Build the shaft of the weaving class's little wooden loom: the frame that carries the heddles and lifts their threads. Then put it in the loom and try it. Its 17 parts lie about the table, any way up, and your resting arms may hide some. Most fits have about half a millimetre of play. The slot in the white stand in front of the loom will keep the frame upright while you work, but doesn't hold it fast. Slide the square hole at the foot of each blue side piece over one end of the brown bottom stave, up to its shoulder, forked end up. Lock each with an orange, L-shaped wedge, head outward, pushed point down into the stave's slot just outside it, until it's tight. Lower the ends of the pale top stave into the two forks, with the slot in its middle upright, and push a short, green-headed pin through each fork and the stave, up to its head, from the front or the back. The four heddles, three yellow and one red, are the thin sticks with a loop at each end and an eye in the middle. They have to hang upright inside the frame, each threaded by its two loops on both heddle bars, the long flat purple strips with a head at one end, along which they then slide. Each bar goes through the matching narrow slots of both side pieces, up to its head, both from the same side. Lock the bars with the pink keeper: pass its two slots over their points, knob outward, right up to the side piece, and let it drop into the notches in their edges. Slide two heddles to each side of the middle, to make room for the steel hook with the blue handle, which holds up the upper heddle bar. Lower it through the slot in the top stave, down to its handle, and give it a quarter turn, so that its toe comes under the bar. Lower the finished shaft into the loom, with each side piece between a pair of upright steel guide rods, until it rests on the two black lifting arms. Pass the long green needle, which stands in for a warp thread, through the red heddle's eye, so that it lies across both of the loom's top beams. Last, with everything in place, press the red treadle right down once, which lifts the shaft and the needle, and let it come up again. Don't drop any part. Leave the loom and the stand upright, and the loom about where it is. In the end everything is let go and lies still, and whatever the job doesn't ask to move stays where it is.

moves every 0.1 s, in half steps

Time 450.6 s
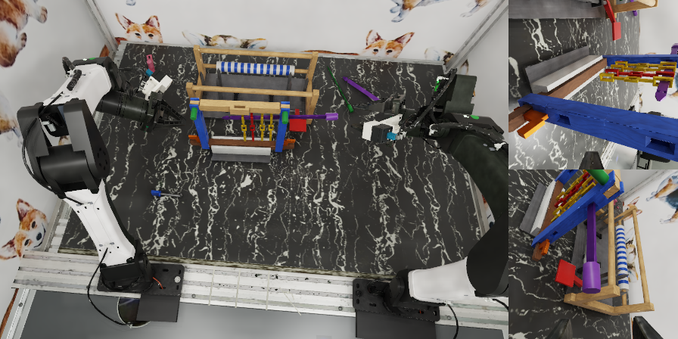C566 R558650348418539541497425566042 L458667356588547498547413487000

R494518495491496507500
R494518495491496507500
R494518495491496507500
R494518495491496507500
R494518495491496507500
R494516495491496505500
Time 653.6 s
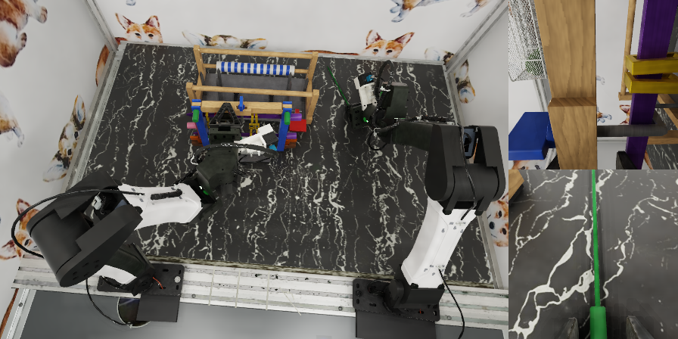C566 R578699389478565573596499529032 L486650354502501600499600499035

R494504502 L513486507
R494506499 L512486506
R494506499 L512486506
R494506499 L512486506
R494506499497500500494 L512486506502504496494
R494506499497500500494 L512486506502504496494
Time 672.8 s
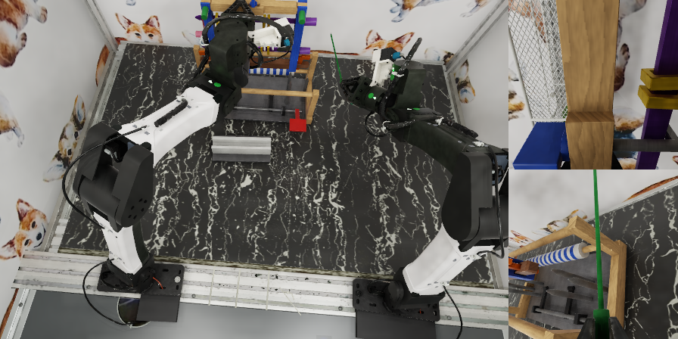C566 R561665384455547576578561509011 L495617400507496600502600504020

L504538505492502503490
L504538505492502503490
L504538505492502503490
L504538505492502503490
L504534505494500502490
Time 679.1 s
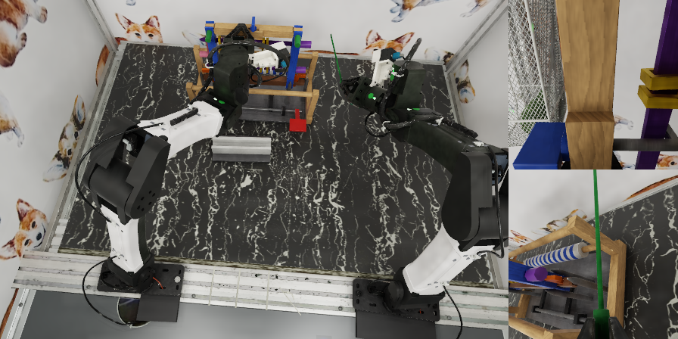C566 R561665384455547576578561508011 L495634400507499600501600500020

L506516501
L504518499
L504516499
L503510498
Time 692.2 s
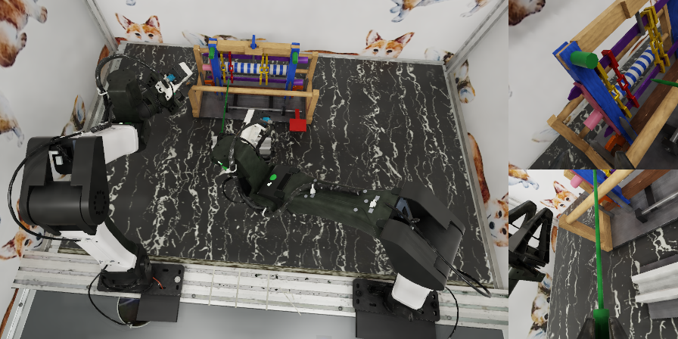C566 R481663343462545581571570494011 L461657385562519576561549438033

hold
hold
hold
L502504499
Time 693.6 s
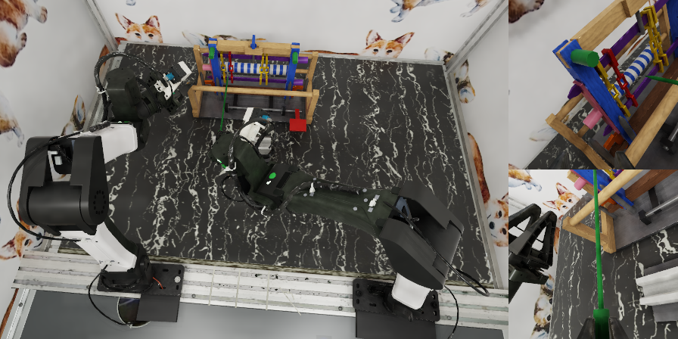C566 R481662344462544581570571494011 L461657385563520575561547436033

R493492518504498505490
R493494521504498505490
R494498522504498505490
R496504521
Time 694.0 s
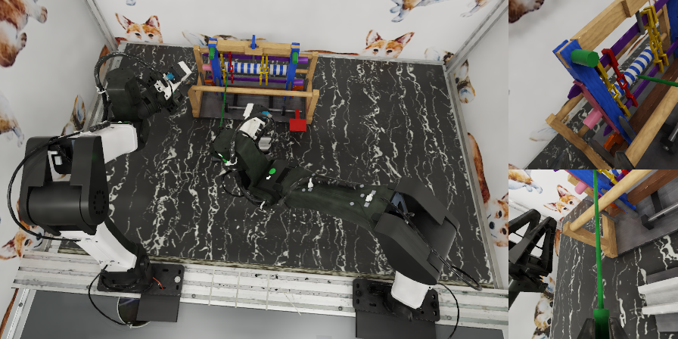C566 R481662347461544581570571495011 L461657385563520575561547436033

R498510520
R497506522
R496500524
R496498521501498502490
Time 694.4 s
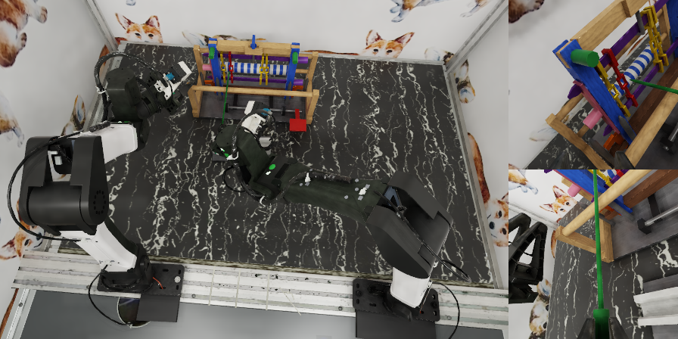C566 R481665351461544581570571495011 L461657385563520575561547436033

R498500517
R500506513
R502512509499498498490
R503512508
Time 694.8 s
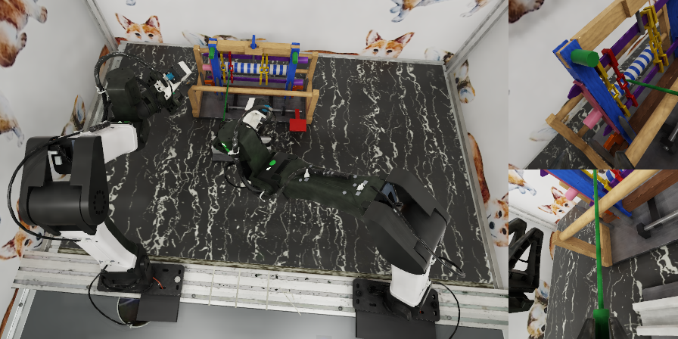C566 R482666353461544581571571495011 L461657385563520575561547436033

R503510508
R501506504
R500504503
hold
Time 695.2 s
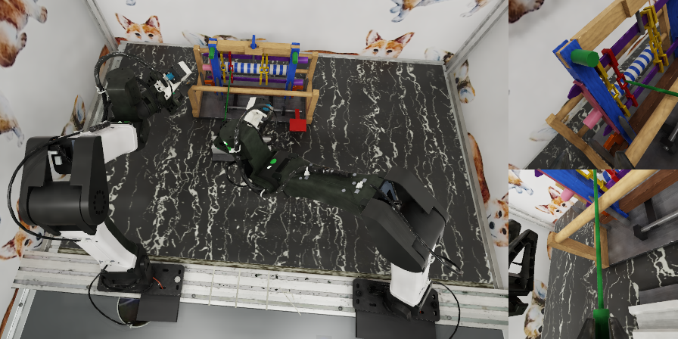C566 R482667354461545581571570495011 L461657385563520575561547436033

hold
hold
hold
hold
hold
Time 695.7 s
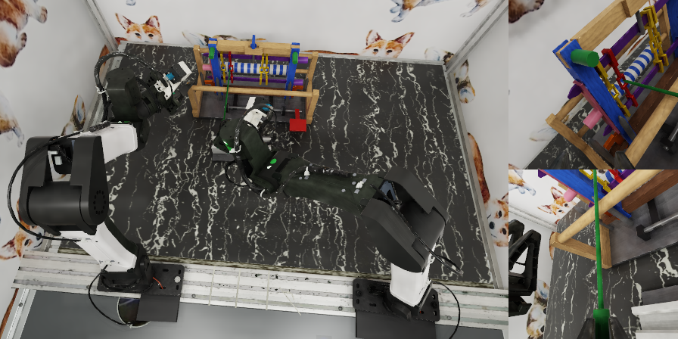C566 R482666354461544581570571495011 L461657385563520575561547436033

R500504497
R500506497
R502506496
R503506498
R503506498
R502506496
R502506496
R502506496
R503506498
R503506498
R503506498
R503506498
R503506498
R503506498
R502506496
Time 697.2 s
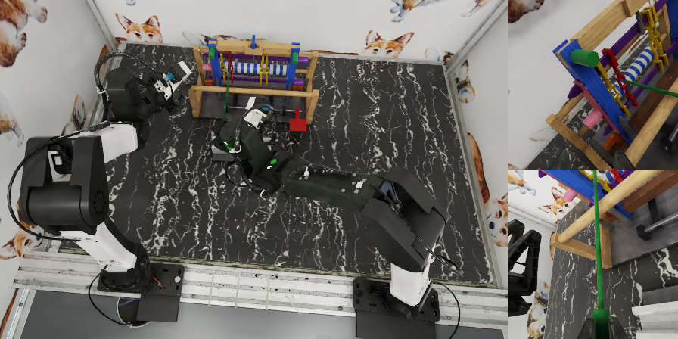C566 R482667354461544581570571495011 L461657385563520575561547436033

R500504497
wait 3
R500498500
hold
R500498503
R500500503
R499500506
R501500507
R500500510
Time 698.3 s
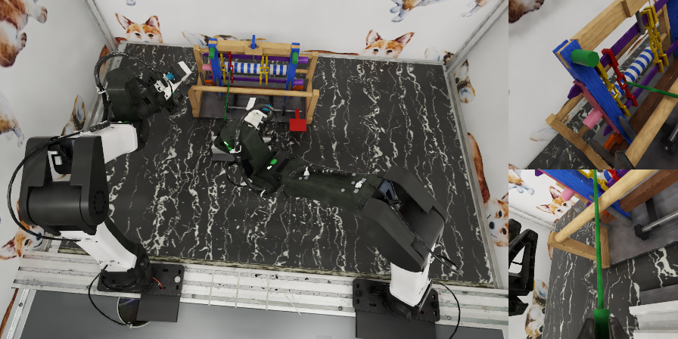C566 R482667354461545581571571495011 L461657385563520575561547436033

R500500510
R499498511
R498494514
R497494515
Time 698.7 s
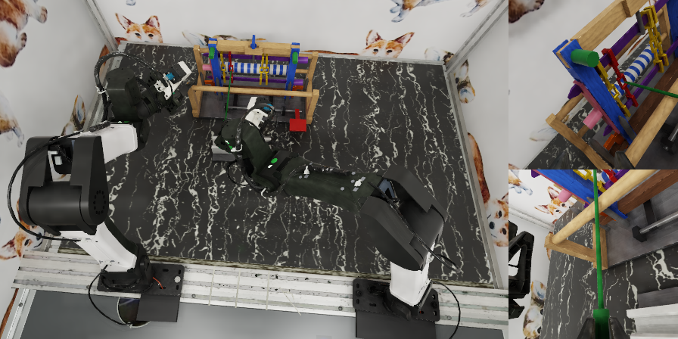C566 R483668355461545581571570495011 L461657385563520575561547436033

R496494518
R498494520
R496494521
R499494521
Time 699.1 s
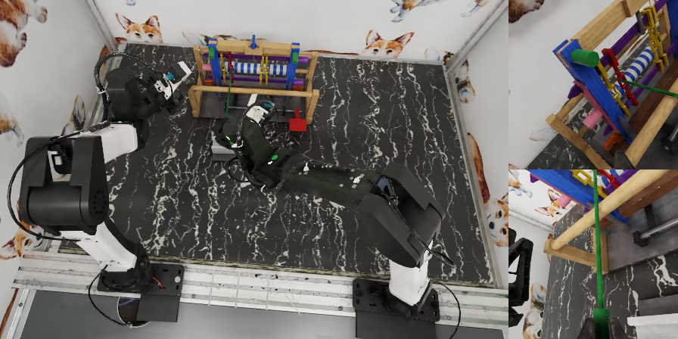C566 R483668358461544581571571495011 L461657385563520575561547436033

R499496521
R498496514
R497496510
R495496506
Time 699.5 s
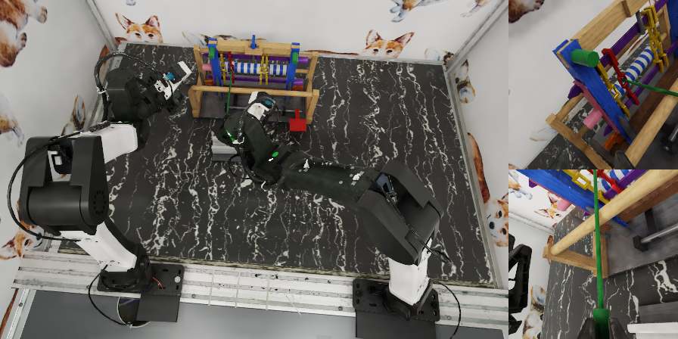C566 R484668359461544581570571495011 L461657385563520575561547436033

R494496505
R495496504
R497496502
R498496501
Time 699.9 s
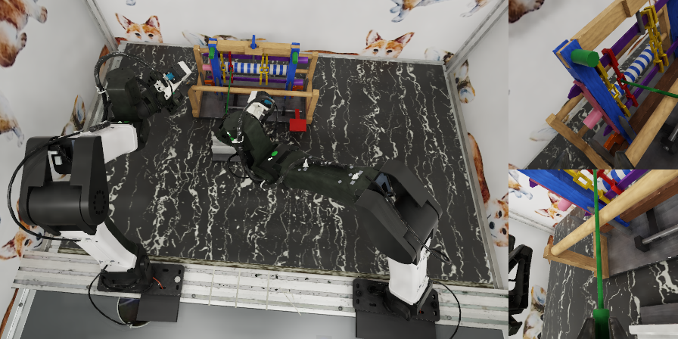C566 R483668360461544581570571495011 L461657385563520575561547436033

R498496501
R498496501
R498496501
hold
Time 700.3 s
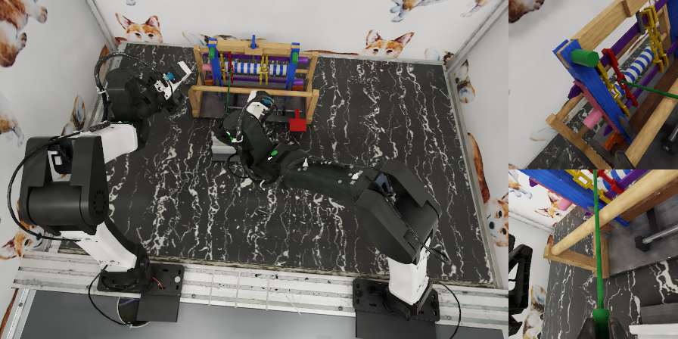C566 R483668360461545581571571495011 L461657385563520575561547436033

hold
hold
hold
hold
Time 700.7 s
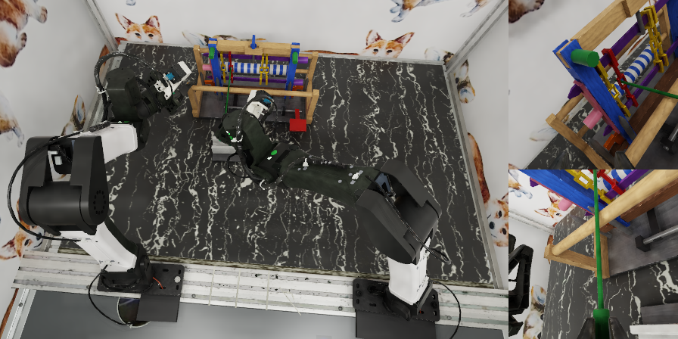C566 R483668360461545581571571495011 L461657385563520575561547436033

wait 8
R501500504
R501500507
R500500513
R501502514
R501502517
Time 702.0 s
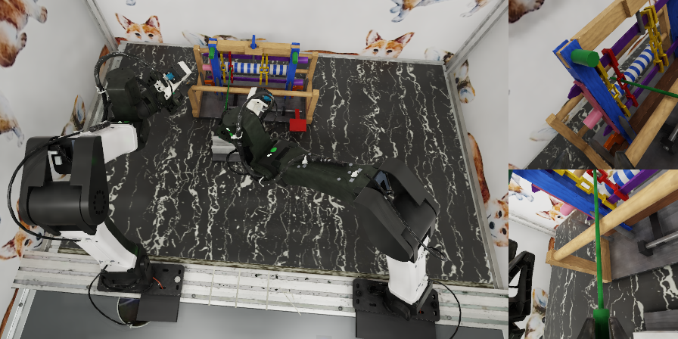C566 R483667362461544581570571495011 L461657385563520575561547436033

R502502516
R501502514498498497490
R500502513
R500502513
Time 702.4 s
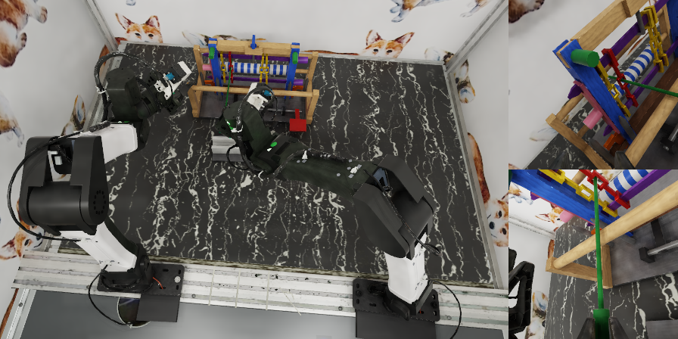C566 R483667365461544581570571495011 L461657385563520575561547436033

R501504512
R501506512
R501506514
R500504513
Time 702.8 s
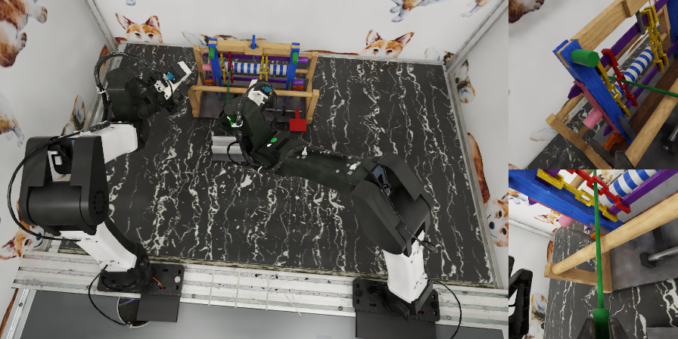C566 R483667367461545580570571494011 L461657385563520575561547436033

R501504514
R501504514
R501502514
R501504514
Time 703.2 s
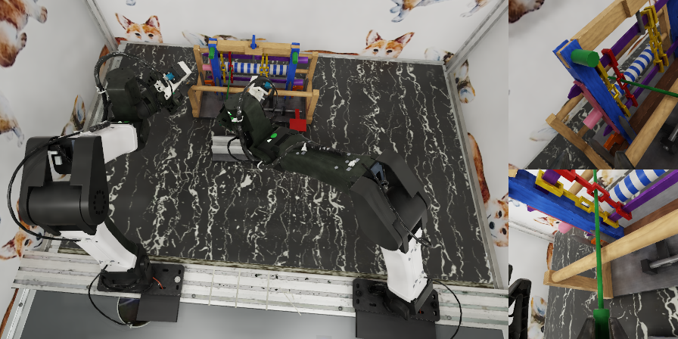C566 R483667370461545580570571494011 L461657385563520575561547436033

R501504514
R500504513
R500504513
R500504513
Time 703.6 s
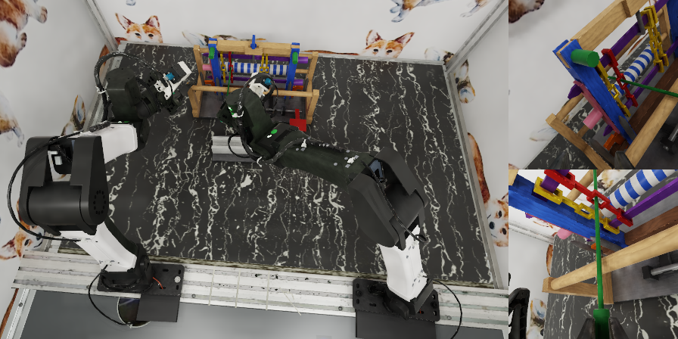C566 R484667372461545580570571494011 L461657385563520575561547436033

R500504513
R501504514
R501506514
R503504513
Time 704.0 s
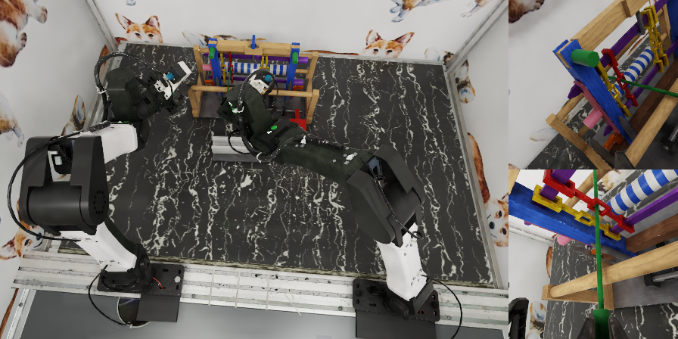C566 R484667375461545580570571494011 L461657385563520575561547436033

R500506513
R501504514
R500504513
R501506512
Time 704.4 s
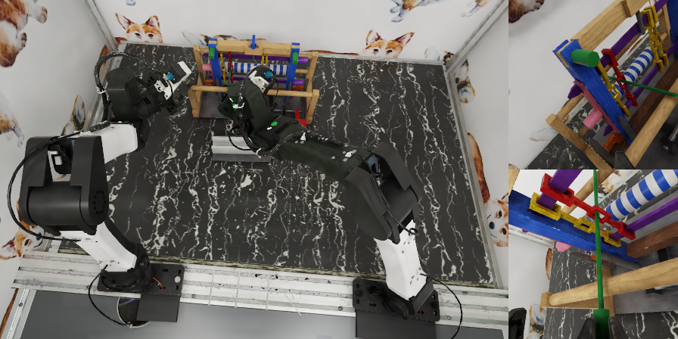C566 R484667377461545580570571494011 L461657385563520575561547436033

R501506512502500499490
R499506508
R499504506
hold
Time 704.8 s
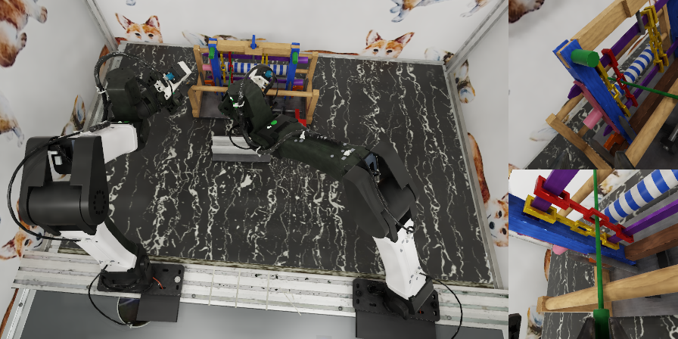C566 R484668378461545580570571494011 L461657385563520575561547436033

hold
hold
hold
R498500501500500500526
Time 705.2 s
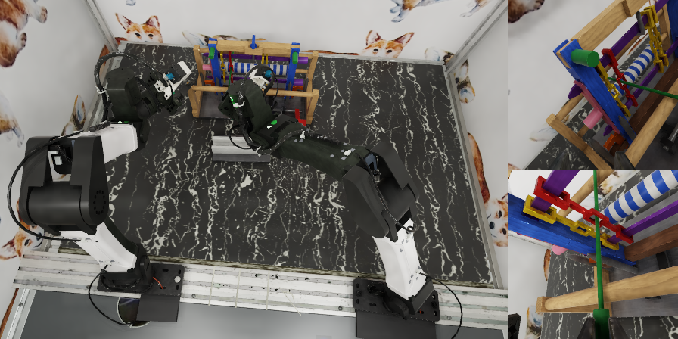C566 R484668378462545580571570494013 L461657385563520575561547436033

R498500501500500500526
R498498501500500500521
hold
R502504499
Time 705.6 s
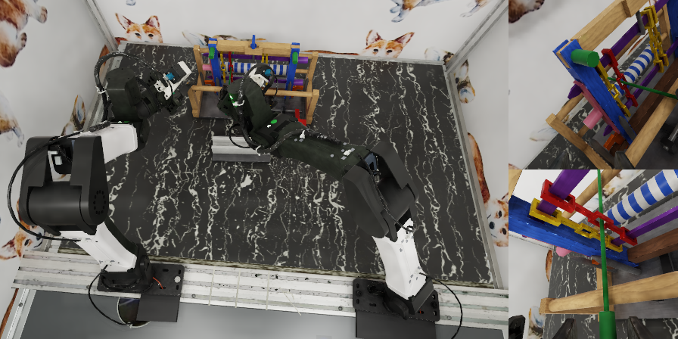C566 R484667379461544581570571495036 L461657385563520575561547436033

R502506499
R501494492501500502500 L503506498
R501480484504502505500 L506510495497498500500
R503474475504502505500 L513506500503492500466
R511468466504504505500 L518502507507484502466
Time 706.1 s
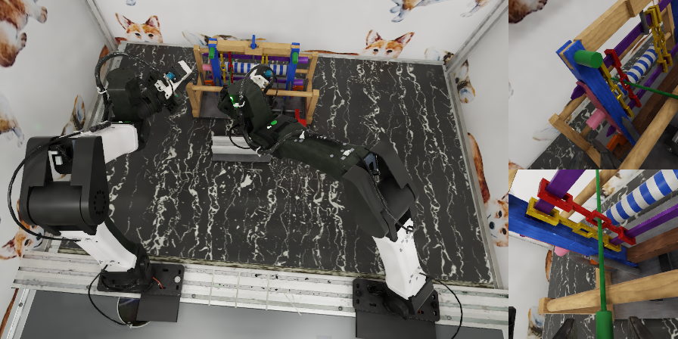C566 R484668378462545581571570494036 L461656386561519577562549439006

R520456454504504505500 L531496504514476502487
R520436444506504508500 L534494504516470501500
R517424444509504511500 L531484501520464497500
R517428447509504511500 L527470499524458492500
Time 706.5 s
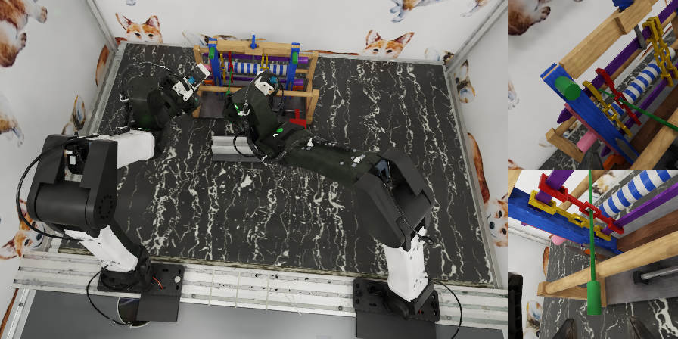C566 R487665371462545581571570494036 L470655385553514584567554449000

R534436479515510509464 L516468495524456489500
R555444508519518505464 L511470491525456486500
R570446524525524506485 L501466492523456484500
R578442528528528506500 L498466494524456482500
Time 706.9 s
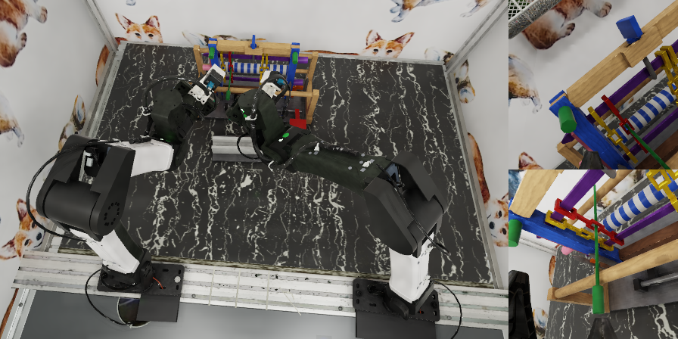C566 R492662372466539586570571495000 L476650384538500592576556468000

R592432527535534509500 L489476516515468486500
R597420524539536511500 L483490536507478489500
R573424512533528510500 L481502538501488494500
R575422508531528511500 L482500526499492496500
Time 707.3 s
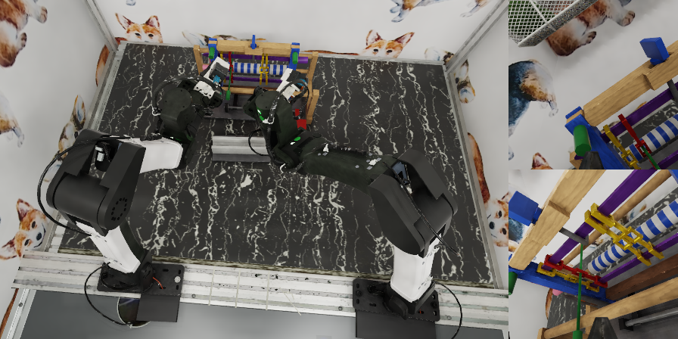C566 R504658376479528594569573494000 L476646387530493595581554478000

R582422505533530513500 L487508510
R573432499527526509500 L492514506
R583432499529528511500 L494514505
R583434496529530511500 L494514505
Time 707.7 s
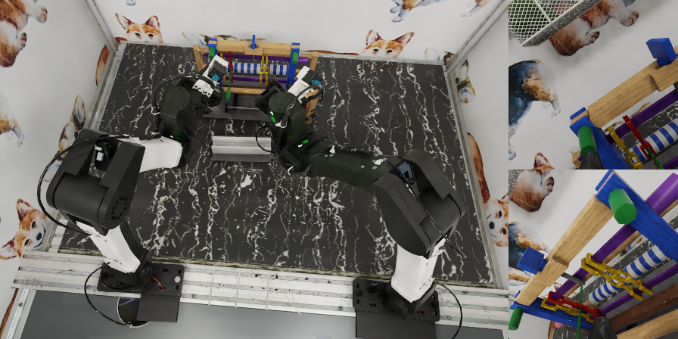C566 R514654378490516598566575494000 L476646387529493595581554479000

R577440491526526510500 L494514505
R573450496523524510500 L494514505
R564460498519522508500 L494514505
R557468499516520508500 L494512505
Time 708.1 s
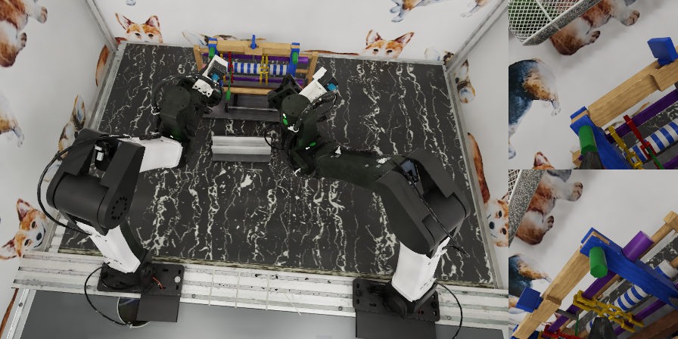C566 R523650380501507600563577494000 L475646387529493595582554479000

R549476498512518506500 L495512504
R530484499508510504500 L497510502
R515492503 L500508503
R505498506500500500500 L500508503
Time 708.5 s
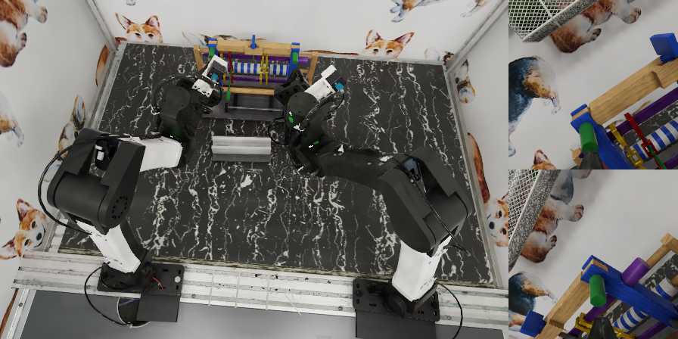C566 R527648381506503600561579494000 L475646388528494596582553479000

R500500510499498498500 L500508503
R495500514497496500500 L500506503
R491504515496494498500 L500506503
R492510509495494496500 L500506503
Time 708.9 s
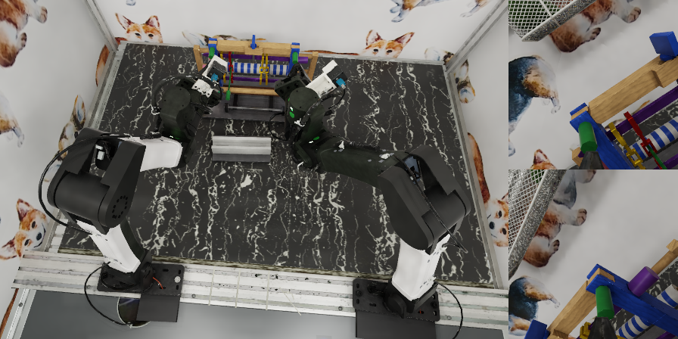C566 R528646384506502600561579495000 L475647388528494596582553479000

R492514503495494496500 L500504503
R494514499495496496500 L500504503
R496514498495496496500 L500504503
R498514497495498496500 L500504503
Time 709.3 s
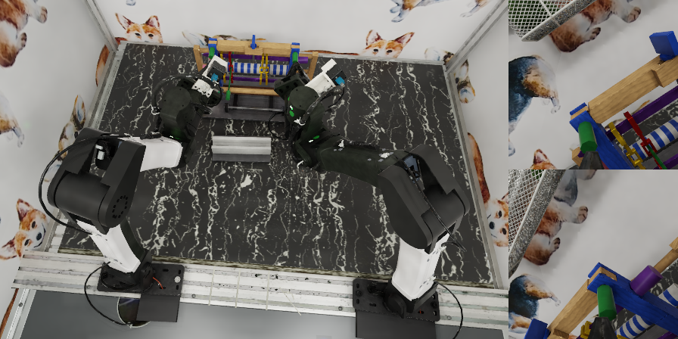C566 R527646384505502600561579495000 L475647388528494596582553479000

R498512497495498496500 L498504501
R498512497495498496500 L498504501
R498512497495498496500 L500504500
R498512497 L501504502
R498512497 L500504500
R498510497 L501504502
R498510497 L500506500
R498510497 L500504500
R498510497 L502504499
R498510497 L500504500
R498508497 L500504500
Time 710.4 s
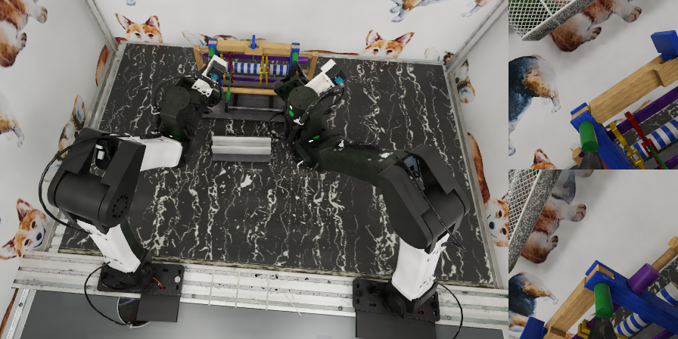C566 R527647384504503600562578495000 L475647388528494596582553479000

R499506498 L500504500
R500504497 L502504499
L500504500
L500504500
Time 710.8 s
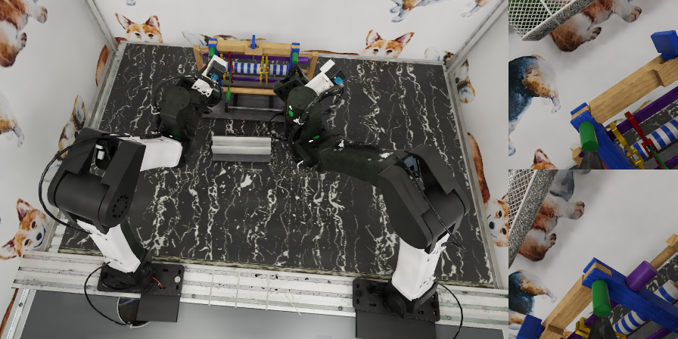C566 R527648384504504600562578494000 L475647388528494596582553479000

L502504499
L502504499
L502504499
hold
L500504500
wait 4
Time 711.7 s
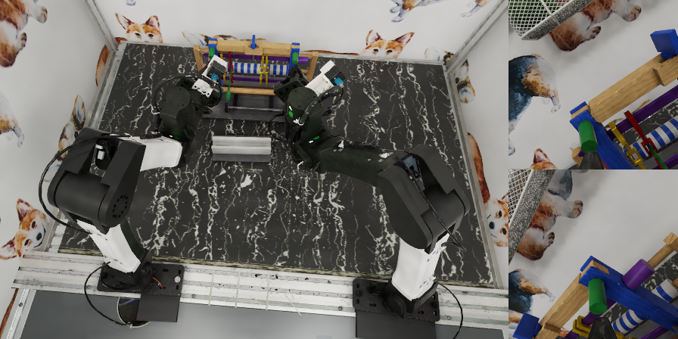C566 R527648384504505600563578494000 L475647388528494596582553479000

R500496500
R500496500
R500496500
R500496500
R500496500
R500496500
R500496500
R500496500
R500496503 L501502502
R501498504 L501500504
R501496507 L501500507
R499494511502500499500 L500496510
R499494516 L500494513503500500500
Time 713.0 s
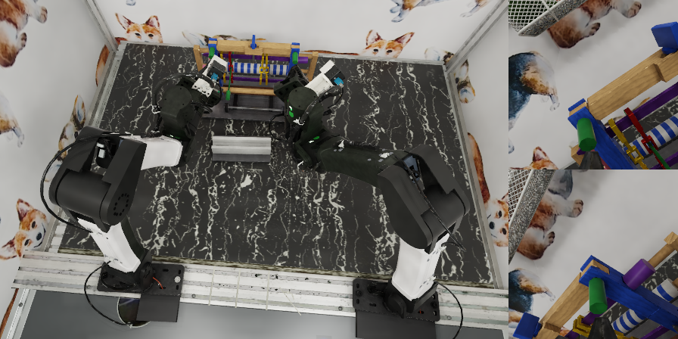C566 R527648384503505600563578494000 L475648389528495596582553479000

R500492520 L501492514
R501494524 L501492514504500502500
R501500524 L501492514
R500508523 L503490513
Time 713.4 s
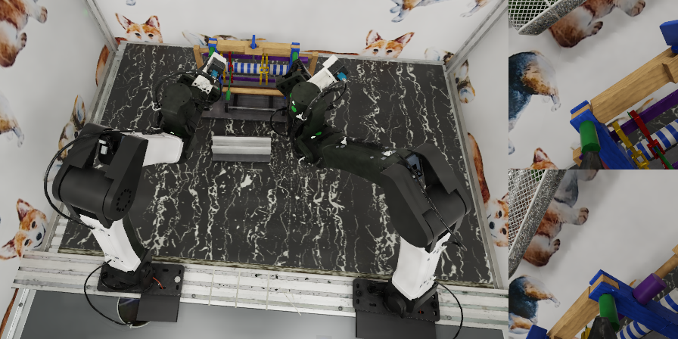C566 R528645386504502600561579496000 L474648391527495596582553480000

R496516521 L503490510
R493518518 L503490508
R494518515 L504492505503500500500
R494516512 L502492503
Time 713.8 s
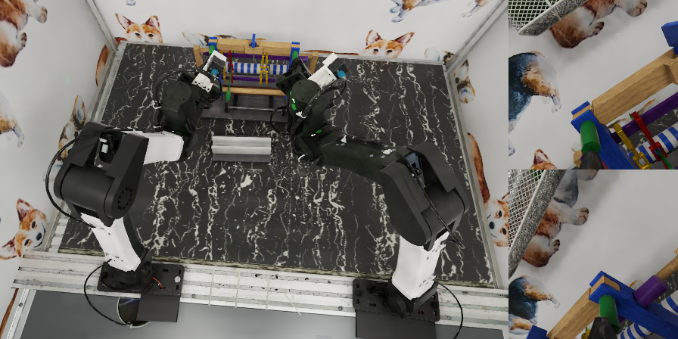C566 R528645387504503600562579496000 L474648392527495596582553480000

R496516511 L502492503
R495518509 L504494502
R492518509 L507494499501502502500
R493518511 L507494499
R493518511 L507494499
R495516509 L506494501
R495514509 L506494501
R495514509 L506494501
R495514509 L506494501
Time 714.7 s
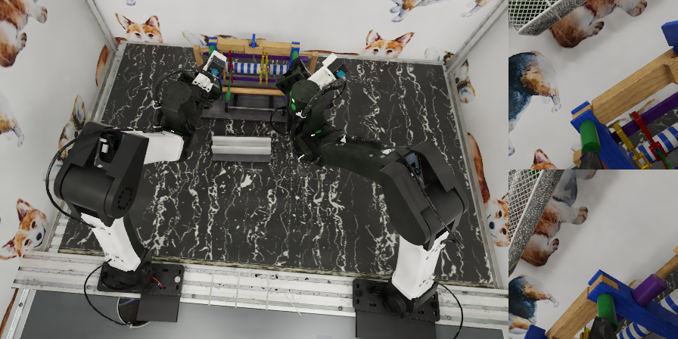C566 R528645387504503600562578495000 L474648392527495596582553480000

R495514509 L506494501
R493514508 L506494501
R496512505 L506494501
R498508504 L503494500
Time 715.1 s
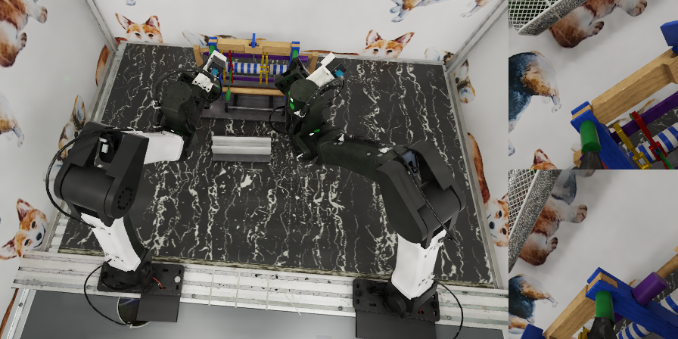C566 R527646388504503600562578495000 L474648392527495596582553480000

R500508503 L503494500
R498508501 L501494502
R498508501 L503494500
R498508501 L503494500
R498508501 L503494500
R498508501 L503494500
R500508503 L503494500
R500508503 L503494500
R500508503 L503494500
R499494493501500502500 L502490493504500499500
R501478484505502504500 L502484486
R499476476505502504500 L500482477506498498500
R501472469506502505500 L497480467506498498500
R502474453506502505500 L497480454506498498500
R502466440509504508500 L494476446508498497500
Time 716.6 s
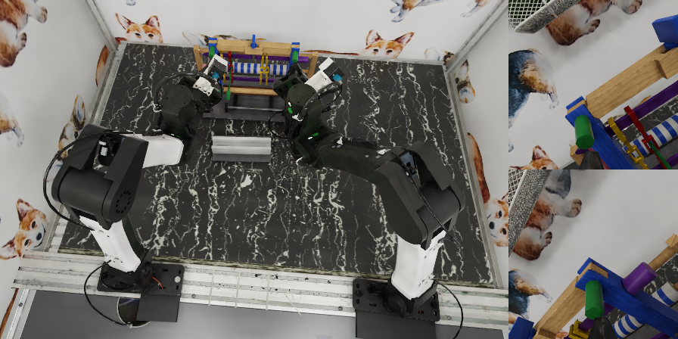C566 R527650385504506600564577493000 L475649389527496596582553479000

R501474426500504510500 L488476446506498498500
R501482420491502512500 L483480445504498499500
R506488432489502511500 L483480455
R504496456480500513500 L479480453504500499500
